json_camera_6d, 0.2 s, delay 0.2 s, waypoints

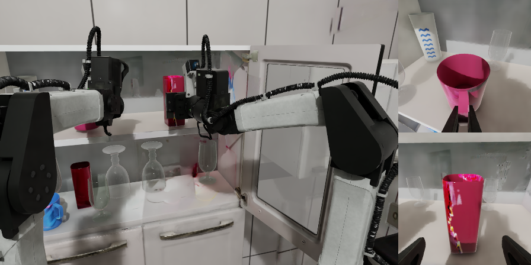R -47 -93 765, -41 -28 87, 91 -12 39, 89. L -292 -66 720, -56 -5 83, 82 -17 54, 11. Camera 528, 0 -95 -31
{"right": {"position": [-0.047, -0.093, 0.765], "rotation": [0.001, -0.951, -0.308, 0.913, -0.124, 0.388], "gripper": 0.089}, "left": {"position": [-0.292, -0.066, 0.720], "rotation": [-0.117, -0.983, -0.138, 0.821, -0.174, 0.543], "gripper": 0.011}}

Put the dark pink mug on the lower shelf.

{"right": {"position": [-0.047, -0.093, 0.765], "rotation": [-0.003, -0.952, -0.307, 0.913, -0.128, 0.387], "gripper": 0.088}, "left": {"position": [-0.292, -0.069, 0.717], "rotation": [-0.114, -0.984, -0.134, 0.820, -0.169, 0.546], "gripper": 0.000}}
